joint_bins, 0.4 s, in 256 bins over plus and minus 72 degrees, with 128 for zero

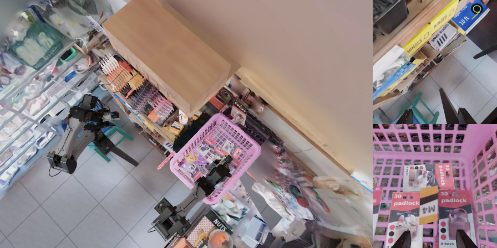R joints -3 81 42 -4 -5 -4, 384 -312 111, 73 6 -68, 7 -100 -1, 45. L joints 28 35 33 -75 32 67, 130 278 117, 43 -38 -82, -67 -74 -1, 43. Camera 120 -297 1501, 20 19 -96, 70 -71 0

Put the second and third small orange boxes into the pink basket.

160 133 145 120 154 149 127 128 128 128 128 128 128 120
